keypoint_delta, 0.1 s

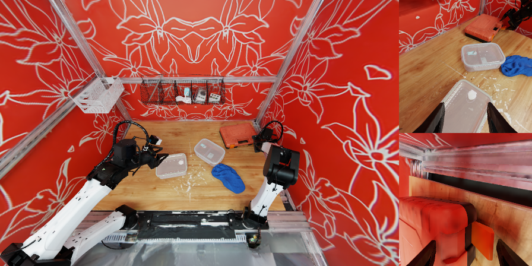R 415 746 532, 19 76 62, 16 60 -79, 69. L -191 542 330, 61 50 61, 70 0 -71, 52. Camera 790, -1 76 65, 100 1 0

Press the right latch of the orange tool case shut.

R499505509499510488494495504 L500500500503500497497500503
